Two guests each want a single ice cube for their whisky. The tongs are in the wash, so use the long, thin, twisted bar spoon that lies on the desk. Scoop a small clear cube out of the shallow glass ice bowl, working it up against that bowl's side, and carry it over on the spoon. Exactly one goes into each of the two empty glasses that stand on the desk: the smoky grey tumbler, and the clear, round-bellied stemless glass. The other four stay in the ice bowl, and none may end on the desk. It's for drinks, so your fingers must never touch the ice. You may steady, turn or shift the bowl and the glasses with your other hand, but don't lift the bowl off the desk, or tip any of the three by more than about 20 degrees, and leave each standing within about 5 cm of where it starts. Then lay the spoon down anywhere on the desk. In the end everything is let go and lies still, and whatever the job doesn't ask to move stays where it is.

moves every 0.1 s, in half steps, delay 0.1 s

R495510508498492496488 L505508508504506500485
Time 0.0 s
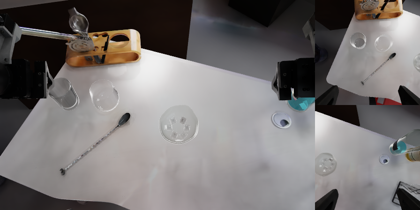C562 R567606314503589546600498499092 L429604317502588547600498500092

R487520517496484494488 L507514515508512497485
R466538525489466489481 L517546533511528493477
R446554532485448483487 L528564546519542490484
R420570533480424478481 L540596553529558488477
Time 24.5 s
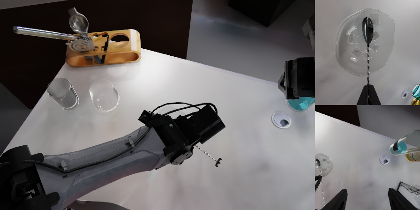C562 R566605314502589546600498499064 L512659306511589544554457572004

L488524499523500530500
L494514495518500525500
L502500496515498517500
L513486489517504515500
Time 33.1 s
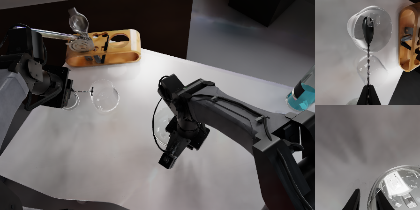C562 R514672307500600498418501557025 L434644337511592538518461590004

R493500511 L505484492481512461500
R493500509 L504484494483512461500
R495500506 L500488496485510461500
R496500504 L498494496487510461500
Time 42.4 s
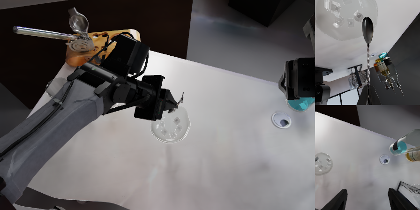C562 R566605314502589546600498499064 L506635318567573512522465591004

L498496498
L498496498
L498496498
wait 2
R500504500
R500504500
hold
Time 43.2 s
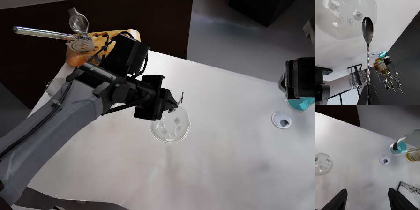C562 R566605314502589546600498499064 L506634318567573513522464591004

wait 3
L492496505502494500500
L483492511506486498500
L473494508504482498500
L467498509504478500500
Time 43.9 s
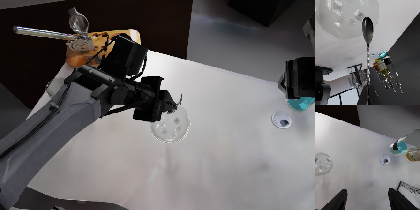C562 R567605314502589546600498499064 L505634317568573513521464591004

L471506510502482502500
L475516512498486504500
L483514517500490504500
L488510521502490504500
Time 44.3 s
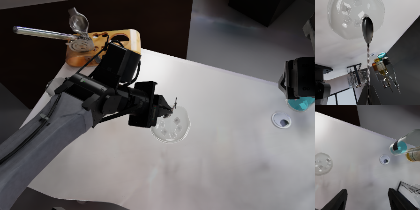C562 R567605314502589546600498499064 L503635315568572515517465592004

L490506521502492504500
L490506521502492504500
L490504521504492504500
L490504521504492504500
L491504519504492502500
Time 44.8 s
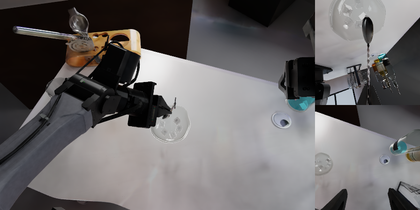C562 R567605314502589546600498499064 L502635315567573515516466593004

L495504514502494502500
L499504508
L500504504
L500504502
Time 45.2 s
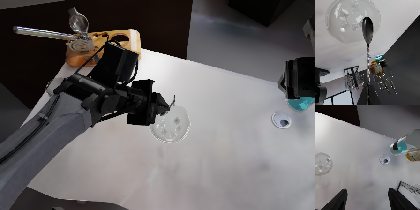C562 R567605314502589546600498499064 L501635317566573519513464593004

L500504500
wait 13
L521510486498508502500
L540518471496516504500
L549532464495520506500
L551536462495520508500
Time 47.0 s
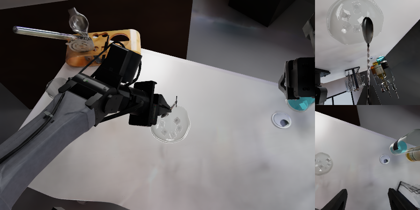C562 R566606314502589546600498499064 L503638316565574515516467593004

L532538479495512508500
L515540493495506510500
L506536502497502510500
L504532500497502510500
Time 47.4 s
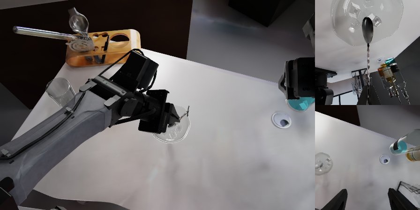C562 R566606314502589546600498499064 L508644313563578507522473594004

L504518498500502506500
L506508498
L506502496
L506502496
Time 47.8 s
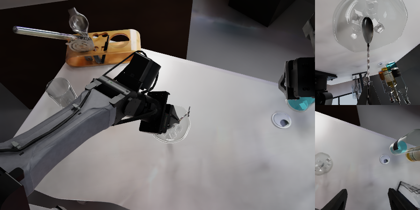C562 R566606314502589546600498499064 L507647313561579506523475594004

L505502494
L505502494
L505502494
L504500496
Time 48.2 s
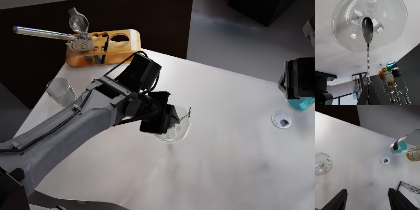C562 R566606314502589546600498499064 L508647313560579507523475594004

hold
hold
hold
L491506509505496508500
L482512520509492515500
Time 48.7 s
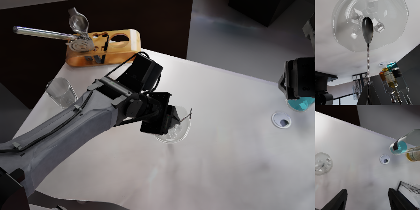C562 R566606314502589546600498499064 L508648313560580507524474594004

L472514528514488521500
L469516533516486523500
L480514520516492523500
L493514507516498525500
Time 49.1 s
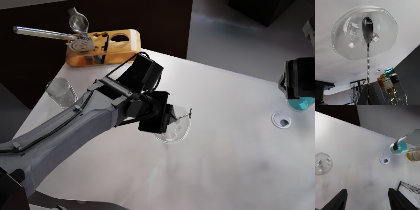C562 R566606314502589546600498499064 L505649316553584514522471593004

L500512500518500525500
L498510502518500525500
L493508507520498524500
L491506509520496524500
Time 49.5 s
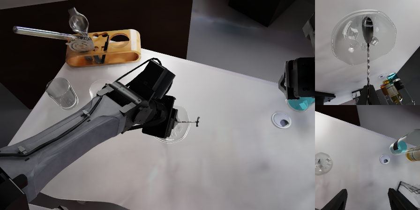C562 R566606314502589546600498499064 L507651314544588520527466590004

L489506511522496524500
L487504513522496524500
L487504515522496524500
L485504513524496526500
